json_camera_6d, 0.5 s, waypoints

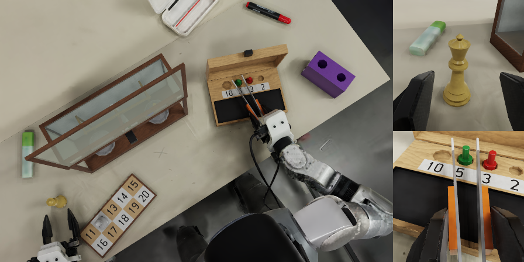R 152 -47 937, -43 -72 54, 88 -48 7, 29. L -320 199 873, -27 -91 30, 96 -28 3, 48. Camera 952, 0 -18 -98
{"right": {"position": [0.152, -0.047, 0.937], "rotation": [-0.206, -0.503, -0.839, 0.877, -0.476, 0.069], "gripper": 0.029}, "left": {"position": [-0.320, 0.199, 0.873], "rotation": [-0.059, -0.294, -0.954, 0.960, -0.278, 0.027], "gripper": 0.048}}

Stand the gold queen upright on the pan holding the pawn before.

{"right": {"position": [0.152, -0.046, 0.937], "rotation": [-0.206, -0.503, -0.839, 0.877, -0.476, 0.070], "gripper": 0.027}, "left": {"position": [-0.325, 0.202, 0.873], "rotation": [-0.049, -0.293, -0.955, 0.958, -0.285, 0.039], "gripper": 0.048}}
